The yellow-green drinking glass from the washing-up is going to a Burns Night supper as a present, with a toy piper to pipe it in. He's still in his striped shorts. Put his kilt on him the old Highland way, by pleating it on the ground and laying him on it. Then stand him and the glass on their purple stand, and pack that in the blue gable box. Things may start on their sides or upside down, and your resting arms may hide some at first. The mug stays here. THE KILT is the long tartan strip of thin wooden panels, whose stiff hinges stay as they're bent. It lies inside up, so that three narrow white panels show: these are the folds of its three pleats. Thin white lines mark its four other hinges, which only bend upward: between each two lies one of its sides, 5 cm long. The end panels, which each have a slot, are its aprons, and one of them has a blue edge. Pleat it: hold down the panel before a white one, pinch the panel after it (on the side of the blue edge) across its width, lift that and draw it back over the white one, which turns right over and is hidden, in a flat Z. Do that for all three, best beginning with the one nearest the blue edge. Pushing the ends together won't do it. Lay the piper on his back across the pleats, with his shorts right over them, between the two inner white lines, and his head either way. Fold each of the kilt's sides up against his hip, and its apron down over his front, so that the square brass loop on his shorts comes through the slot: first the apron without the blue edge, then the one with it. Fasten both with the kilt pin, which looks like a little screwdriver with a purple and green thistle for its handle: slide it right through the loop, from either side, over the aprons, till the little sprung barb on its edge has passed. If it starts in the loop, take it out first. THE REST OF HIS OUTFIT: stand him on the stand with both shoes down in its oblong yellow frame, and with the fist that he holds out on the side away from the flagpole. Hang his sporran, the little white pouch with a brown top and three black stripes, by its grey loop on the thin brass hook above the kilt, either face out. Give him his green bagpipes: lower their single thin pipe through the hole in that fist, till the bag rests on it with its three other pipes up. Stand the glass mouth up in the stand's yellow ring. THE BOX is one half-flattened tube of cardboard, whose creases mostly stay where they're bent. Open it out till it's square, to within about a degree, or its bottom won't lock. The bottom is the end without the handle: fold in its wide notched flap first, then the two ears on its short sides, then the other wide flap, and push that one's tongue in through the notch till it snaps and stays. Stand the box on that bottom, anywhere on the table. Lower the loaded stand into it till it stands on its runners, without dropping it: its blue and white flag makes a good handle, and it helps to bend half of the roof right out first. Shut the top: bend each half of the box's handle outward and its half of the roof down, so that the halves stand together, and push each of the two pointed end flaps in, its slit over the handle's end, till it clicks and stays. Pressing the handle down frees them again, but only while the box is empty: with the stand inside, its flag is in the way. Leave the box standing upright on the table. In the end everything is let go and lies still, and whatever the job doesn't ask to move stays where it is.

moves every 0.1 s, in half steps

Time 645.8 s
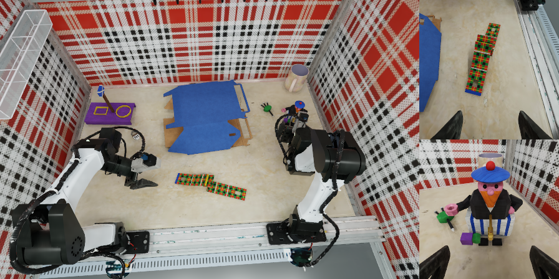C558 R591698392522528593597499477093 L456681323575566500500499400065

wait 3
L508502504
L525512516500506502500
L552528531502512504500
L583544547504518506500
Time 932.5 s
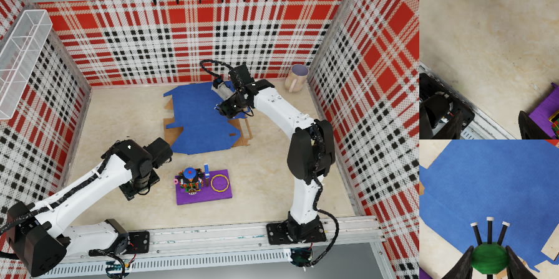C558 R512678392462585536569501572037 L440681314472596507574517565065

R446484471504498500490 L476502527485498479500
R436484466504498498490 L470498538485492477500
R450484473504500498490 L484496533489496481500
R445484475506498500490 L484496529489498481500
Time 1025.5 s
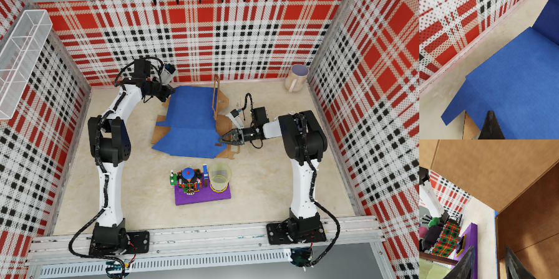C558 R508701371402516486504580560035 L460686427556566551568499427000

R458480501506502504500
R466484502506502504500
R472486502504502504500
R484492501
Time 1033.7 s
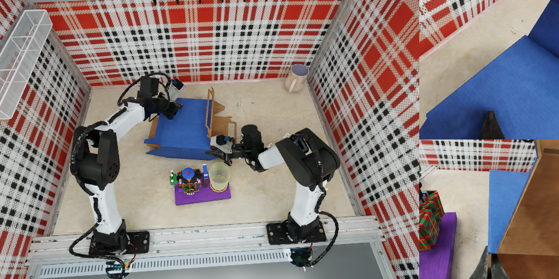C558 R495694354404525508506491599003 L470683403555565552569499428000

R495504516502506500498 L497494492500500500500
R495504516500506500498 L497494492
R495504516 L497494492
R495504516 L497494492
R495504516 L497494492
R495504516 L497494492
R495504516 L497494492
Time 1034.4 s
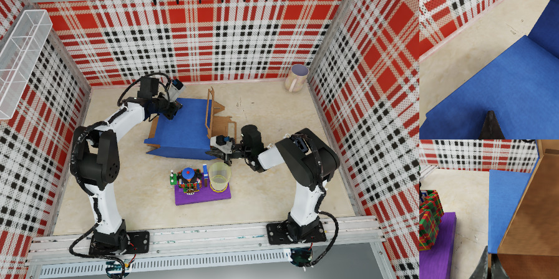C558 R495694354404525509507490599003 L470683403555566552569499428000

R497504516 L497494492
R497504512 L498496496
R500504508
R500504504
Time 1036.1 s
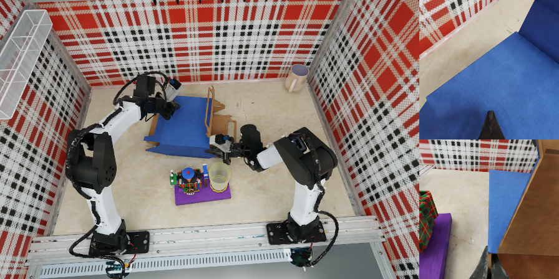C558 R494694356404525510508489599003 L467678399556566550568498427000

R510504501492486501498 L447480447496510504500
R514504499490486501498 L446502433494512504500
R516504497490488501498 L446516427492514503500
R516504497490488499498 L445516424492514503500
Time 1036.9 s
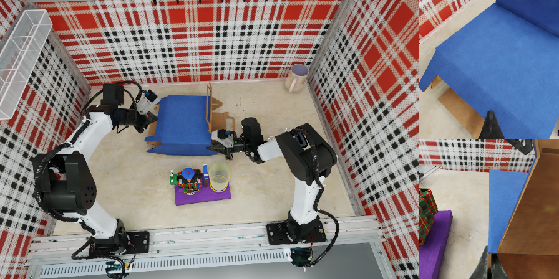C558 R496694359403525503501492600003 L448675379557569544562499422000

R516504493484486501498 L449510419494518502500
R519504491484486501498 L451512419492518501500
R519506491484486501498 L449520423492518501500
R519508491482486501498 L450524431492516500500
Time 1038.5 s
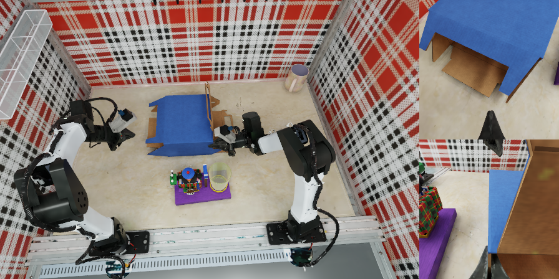C558 R498694361403524494493495600003 L428680365558571540554503416000

R507512486486502497498 L502512498490500495500
R507512486486502495498 L500512498490500495500
R507512486488502497498 L500514498490500495500
R507512486488502497498 L500512498490500495500
R507512486488502497498 L500512498490500495500
R507512486488502495498 L500512498490500495500
R507512486488502495498 L500514498490500495500
R507512486488502495498 L500514498490500495500
R507512486488502495498 L500510498492500498500
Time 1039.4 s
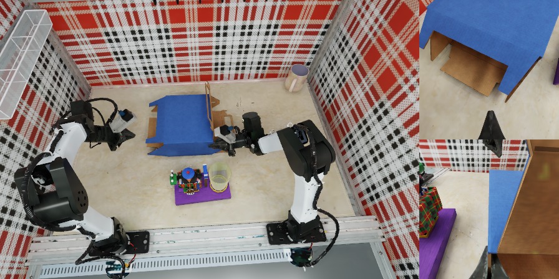C558 R498694361403524494493495600003 L428681364559571539554502416000

R507512486488502495498 L500508500494500498500
R507512486488502495498 L500508500494500498500
R507512486488502495498 L500508500494500498500
R507512488488502497498 L500508500494500498500
R507512488488500497498 L500508500494500498500
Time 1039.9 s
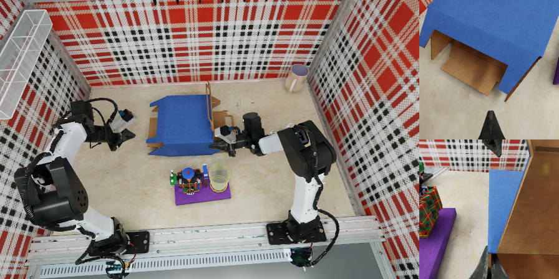C558 R498694361403524495494494600003 L428681364559571539554501416000

R505510490488500497498 L500506500494500498500
R505510490488500497498
R505510490488500497498
R505510490488500497498
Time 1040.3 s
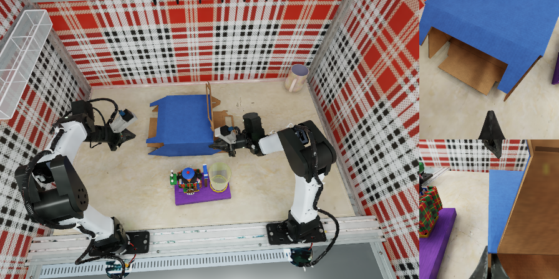C558 R498694361403524495494494600003 L428681364559572537554499416000

R505510490488500497498
R505510490488500497498
R505510490488500497498
R505510490488500497498
R502510492490500497498
R502508492490500497498
R502510492490500497498
R502510492490500497498
R502510492490500497498
R502510492490500497498
R502508492490500497498
R502508492490500497498
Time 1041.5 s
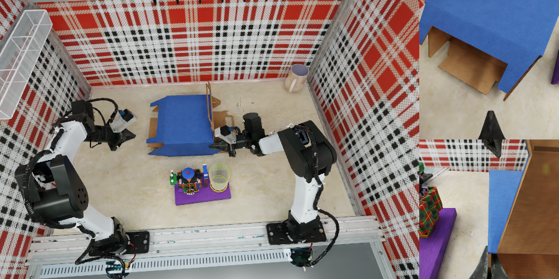C558 R499694361403524495494495600003 L428682364559572537554499416000

R502504502488498499498
R501498510488498501498
R501498510488498501498
R501498508492498503498
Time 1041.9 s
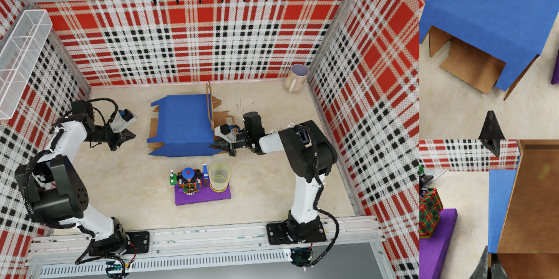C558 R499694361403525495494499600003 L428681364559572537554499416000

R500504502492498501498
R498508498494498502498
R498510494494498500498
R498508496494498500498
R498508496494498500498
R498508496494498500498
R498508496494498500498
R498510496494498500498
R498508496494498500498
R498508496494498500498
R498508496494498500498
R498508496494498500498
R498508496494498500498
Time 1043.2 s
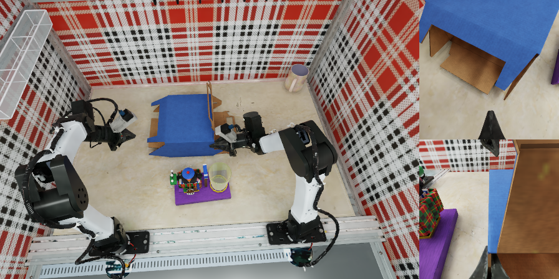C558 R499694361403525495495501600003 L428681364559571537554499416000

R498508496494498500498
R498508496
R500508496
R500508496
R500508496
R500506498 L530504508500498502500
R500502498498500500498 L557508514500498504500
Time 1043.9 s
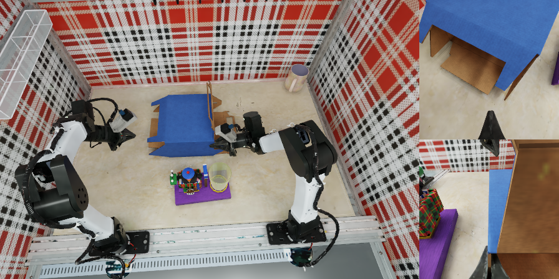C558 R499694361403525495495501600003 L430681365560571537554499416000

R500500500 L581512519502496506500
L563514512500494508500
L533530510500490508500
L515544513500488508500
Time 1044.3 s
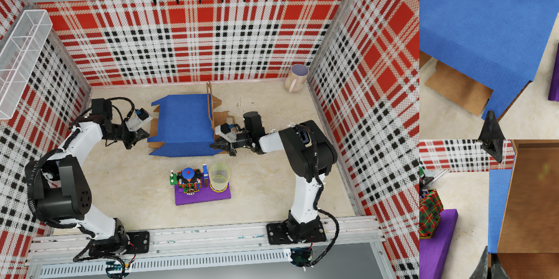C558 R499694361403525494495501600003 L441684367561571535552497415000

L514560507500490508500
L520566505500492508500
L526564508501494508500
L530562508501494508500
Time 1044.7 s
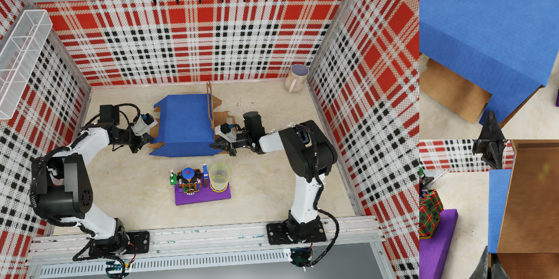C558 R499694361403525494495502600003 L445693367559572536554497416000

L540554508502494506500
L546550509502494506500
L536530526502494506500
L527512544500492506500
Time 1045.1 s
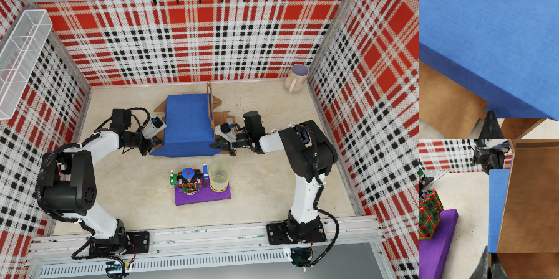C558 R499694362403525495495502600003 L451698368559573535553497416000

L502496568502494504500
L485478587506498502500
L474472589506500500500
L476484557
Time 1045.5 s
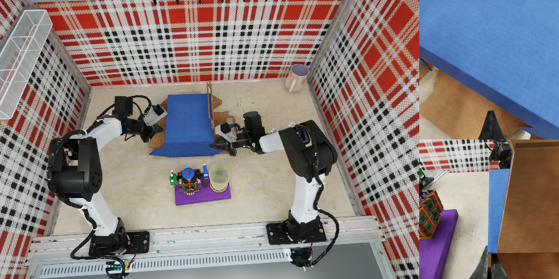C558 R499694362403525495495502600003 L449694382559571538555499416000

L477490549
L479492549
L476488569
L479490551
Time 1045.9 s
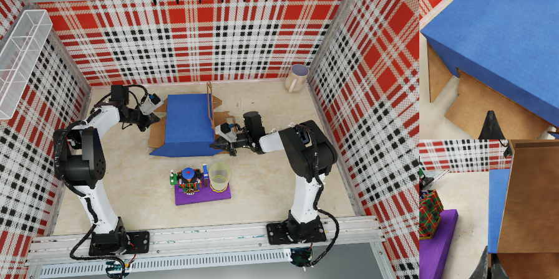C558 R499694362403525495495502600003 L445692393559571538555499416000

L479492547
L479492549
L474488567
L477494547
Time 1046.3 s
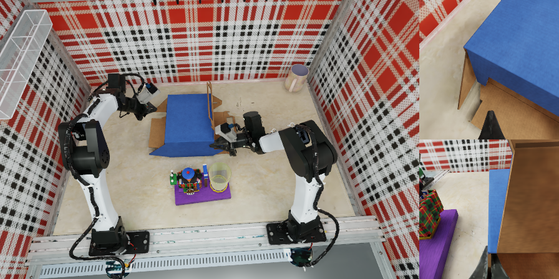C558 R499694362403525495495502600003 L441689405559571539554500416000

L481500543494500498500
L487504549492498496500
L488502571494494494500
L491506546494494496500
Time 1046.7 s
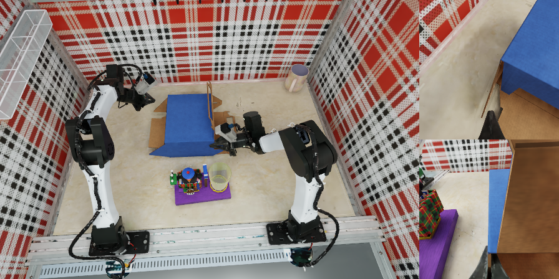C558 R499694362403525495495502600003 L439689416560569540555500417000

L504514540496494494500
L517516549500492492500
L523518576507492490500
L524518564506492492500
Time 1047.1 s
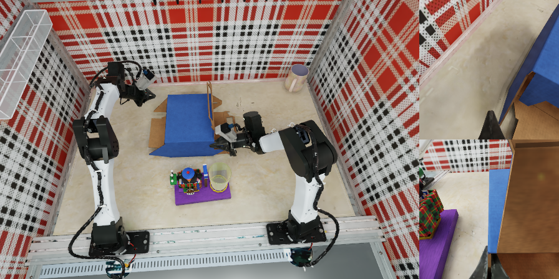C558 R499694361403525494495502600003 L438691424561567543558499419000

L516540537500498504500
L511558511493504514500
L506560504493506518500
L504576492493508520500
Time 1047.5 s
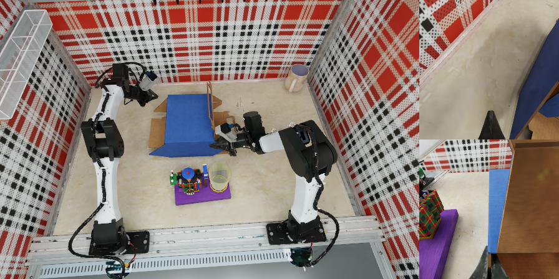C558 R499694361403525494495502600003 L439698428560568541557499418000

L505586486493508520500
L508556470497504514500
L513530457499500510500
L515500449503498510500
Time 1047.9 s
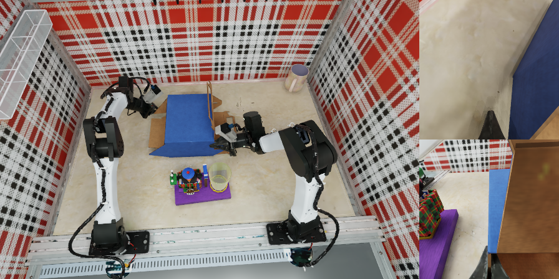C558 R499694361403525494495502600003 L439714418560574531556490418000

L518444469519500511500
L527430480525500510500
L535446478522500507500
L545464479518498507500
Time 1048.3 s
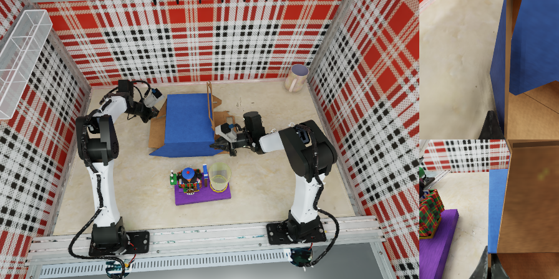C558 R499694361403525494494502600003 L442709411559573534555494417000

L551474481514498507500
L538462464514500505500
L525444447514502501500
L518438433514506499500
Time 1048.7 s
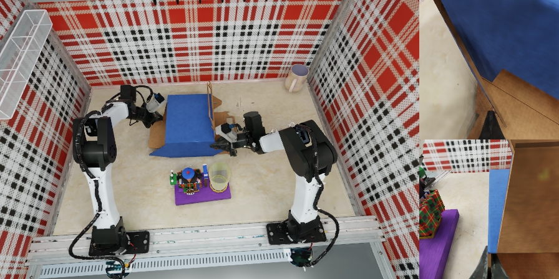C558 R500694361403525494494502600003 L445707404558573535556496417000

L508434432514506499500
L502436430514506499500
L497440426514504501500
L495452446512502503500
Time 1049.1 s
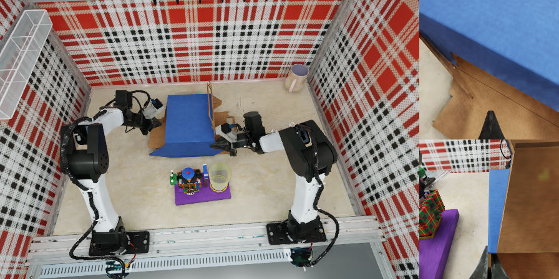C558 R500694361403525494494502600003 L446701391560572535554496416000

L487454447512502503500
L486458441510502503500
L483462419506502502500
L488462433506502502500
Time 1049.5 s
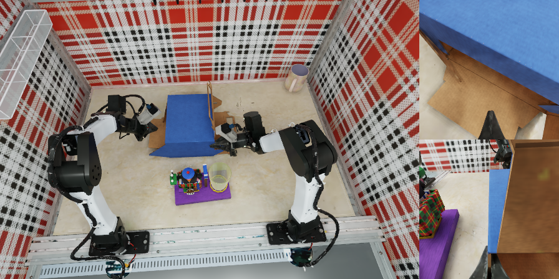C558 R500694361403525494494502600002 L444696382560571536554497416000

L490462431
L491470423502502500500
L490474405
L491476423
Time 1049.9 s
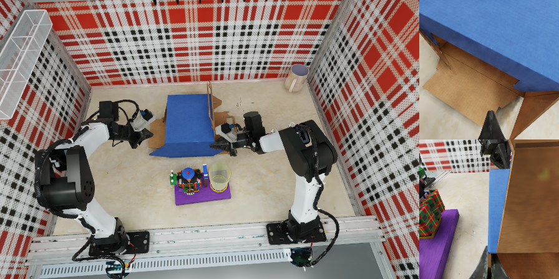C558 R500694361403525494494502600003 L441690369560571537554498416000

L501484422
L509496416506502502500
L512506411
L511524427506500506500
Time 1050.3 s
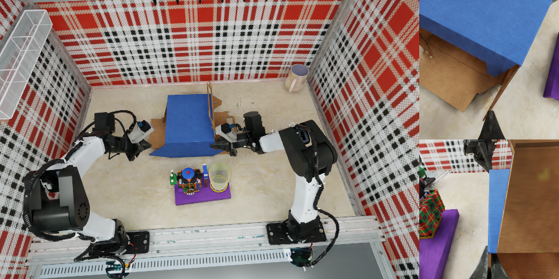C558 R500694361403525494494502600003 L442690358560571536554497416000

L509542446503496510500
L508546464501496510500
L505558486501496510500
L501566508503496508500
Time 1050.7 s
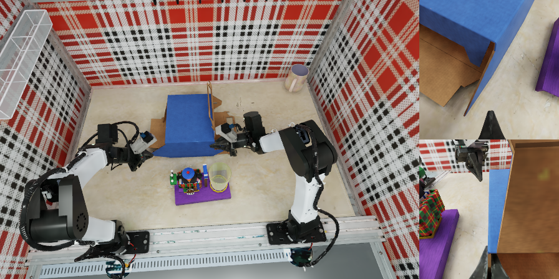C558 R500694361403525494494502600003 L444697351560572536554497416000

L499564512503496508500
L498550532503496508500
L496522558511496509500
L496510566508496506500
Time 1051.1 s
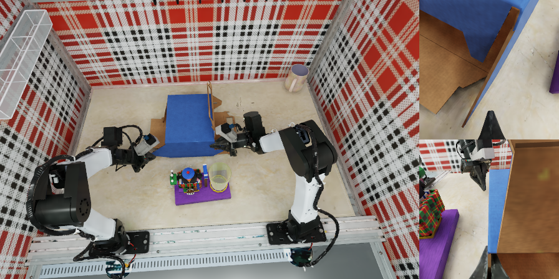C558 R500694361403525494494502600003 L444705355559572535554496416000

L498506566504496506500
L506498568506496506500
L515496573510496507500
L528496570511496509500
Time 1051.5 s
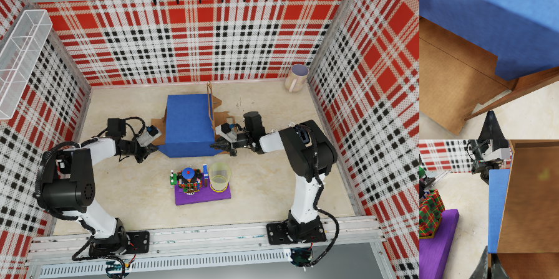C558 R500694361403525494494502600003 L446705364560572535554497416000

L534496566509496509500
L513492547508504499500
L488486531509514487500
L454478523511522479500
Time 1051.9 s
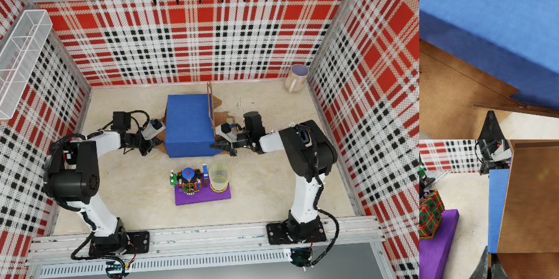C558 R500694361403525494494503600003 L447704372563569536551498414000

L435474516514530475500
L450476505511530479500
L460482494511534479500
L471490486509534479500
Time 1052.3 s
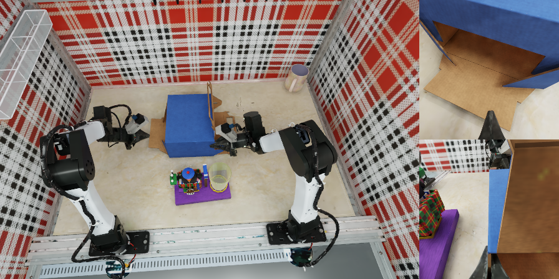C558 R500694361403525494494503600003 L435701377573560533542500409000

L471494486507532478500
L481496481503524482500
L491502477499516488500
L501508478499512492500
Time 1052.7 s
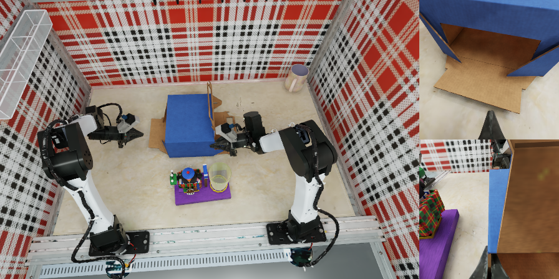C558 R500694361403525494494503600003 L429701378579554528533501406000

L499514486496508494500
L495516490496504496500
L493516492496502496500
L493512492496502496500
